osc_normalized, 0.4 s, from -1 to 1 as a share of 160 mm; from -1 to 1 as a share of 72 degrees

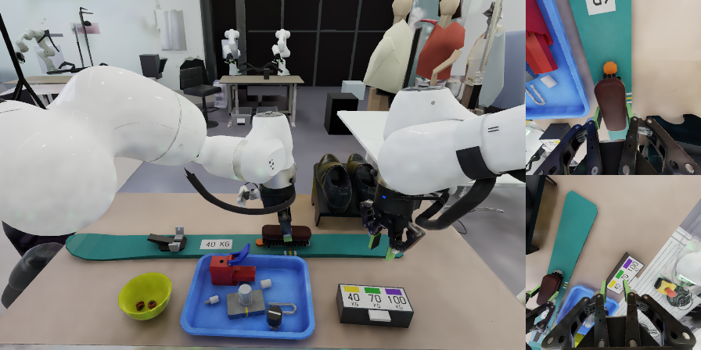R 385 -254 151, 1 0 -100, -85 -53 0, 32. L 550 -60 62, 0 -16 -99, 100 2 0, 49. Camera -99 1 590, 88 1 -47, 1 -100 0

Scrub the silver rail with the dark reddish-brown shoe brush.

[0.000, 0.000, 0.000, 0.000, 0.000, 0.000, 0.22, 0.006, -0.209, 0.000, -0.092, -0.003, -0.001, 0.80]
